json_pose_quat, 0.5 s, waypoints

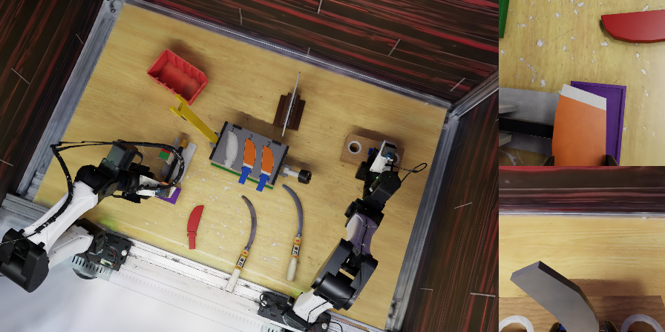R 503 -382 107, 90 4 -44, 4 -100 -1, 28. L 205 185 90, 20 -49 -85, -98 -8 -18, 31. Camera 69 -144 1469, 20 7 -98, 33 -94 0
{"right": {"position": [0.503, -0.382, 0.107], "rotation": [0.016, -0.847, -0.014, -0.530], "gripper": 0.028}, "left": {"position": [0.205, 0.185, 0.090], "rotation": [0.111, 0.691, -0.669, 0.250], "gripper": 0.031}}

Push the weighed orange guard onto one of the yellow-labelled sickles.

{"right": {"position": [0.513, -0.380, 0.103], "rotation": [0.010, -0.846, -0.015, -0.533], "gripper": 0.000}, "left": {"position": [0.205, 0.185, 0.089], "rotation": [0.111, 0.692, -0.669, 0.249], "gripper": 0.000}}
